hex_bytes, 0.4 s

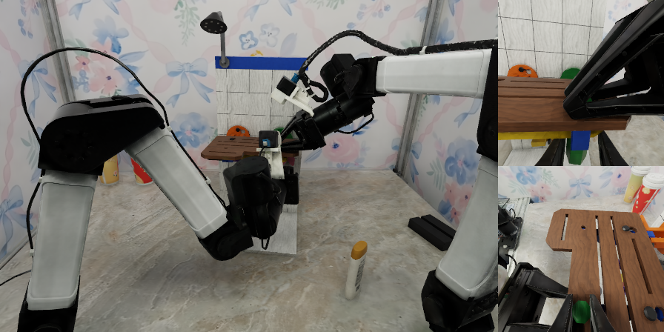R 63 218 615, -84 54 9, 11 1 99, 16. L 65 265 607, 24 -11 96, 97 -8 -25, 31. Camera 484, 0 40 92, 100 -1 0

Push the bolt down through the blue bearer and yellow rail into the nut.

8008008007F77FA7FBFEE80D8007FF7F67F97EDA90
